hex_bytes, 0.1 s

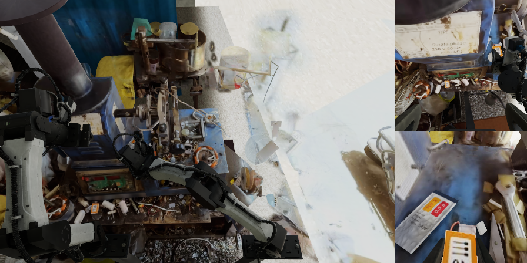R -229 907 534, -14 55 82, 98 -2 18, 32. L -380 631 411, 1 88 47, 100 -1 0, 94. Camera 933, 1 82 57, 100 -2 0

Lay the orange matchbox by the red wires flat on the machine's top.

80E800821800800800B59800800800800800800000
